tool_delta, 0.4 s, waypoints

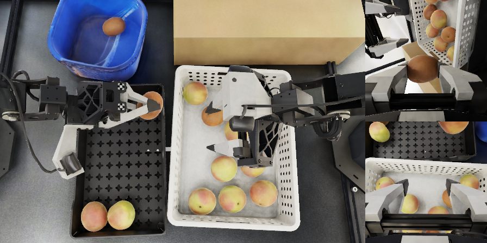R 64 512 137, -65 76 0, -1 -1 100, 60. L -48 507 171, 89 44 10, -45 88 13, 41. Camera 691, 2 96 28, 100 -2 0

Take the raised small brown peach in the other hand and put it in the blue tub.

R473538510496460502500 L385559455445491515493
